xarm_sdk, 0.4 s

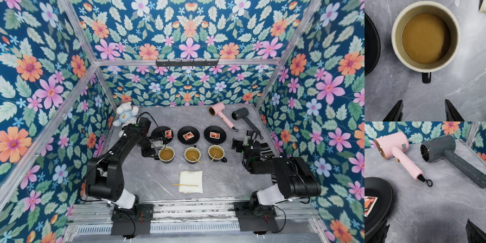R 369 -323 80, 91 -10 -41, -12 -99 -3, 96. L 279 223 112, 6 -22 -97, -98 -21 -1, 49. Camera -126 67 876, 64 -2 -77, -2 -100 0
right.set_servo_cartesian([368.7, -322.8, 80.2, -175.1, -65.7, -11.5])
right.set_gripper_position(850)
left.set_servo_cartesian([279.2, 223.5, 112.2, -179.5, -12.9, -77.8])
left.set_gripper_position(432)

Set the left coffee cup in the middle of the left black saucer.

right.set_servo_cartesian([368.8, -322.8, 80.3, -175.1, -65.7, -11.6])
left.set_servo_cartesian([278.1, 226.4, 112.0, -180.2, -11.4, -77.2])
left.set_gripper_position(442)
